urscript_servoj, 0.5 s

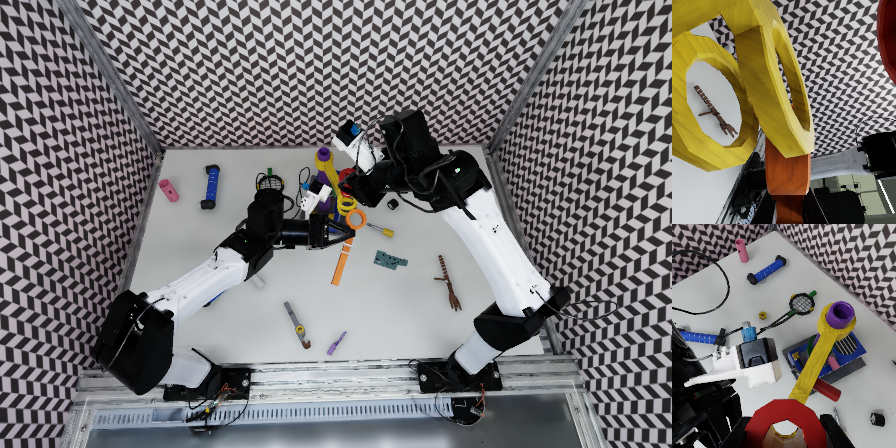R joints 34 97 122 -68 -13 -12, 333 -33 374, 46 58 -68, 78 -62 1, 42. L joints -33 85 54 17 55 -58, 264 -32 268, 1 -99 -13, -34 -13 93, 16. Camera -92 19 943, 49 -3 -87, -3 -100 2
servoj([0.5962, 1.6922, 2.1218, -1.1805, -0.2246, -0.2143]) # right
rq_move(142) # right
servoj([-0.5709, 1.4867, 0.9488, 0.2970, 0.9633, -1.0179]) # left
rq_move(212) # left

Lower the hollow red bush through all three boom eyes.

rq_move(255) # right
servoj([-0.5607, 1.4981, 0.9185, 0.3952, 0.9931, -1.1900]) # left
rq_move(255) # left
